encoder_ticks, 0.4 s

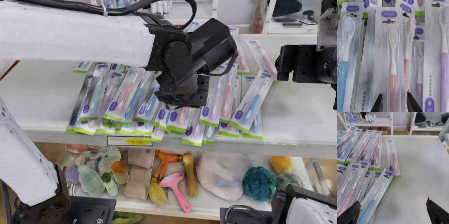R joints -18 44 44 -33 -16 -9, 273 -267 138, 85 2 -52, 1 -100 -1, 92. L joints -56 91 69 -46 -26 -45, 260 -27 41, 55 -3 -83, -9 -100 -2, 31. Camera -146 -46 417, 69 11 -72, 10 -99 -5
1843,2550,2548,1668,1866,1943,92,1406,3082,2832,1520,1753,1531,31

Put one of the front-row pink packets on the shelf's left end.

1843,2550,2548,1668,1866,1943,92,1406,3082,2829,1524,1753,1531,19
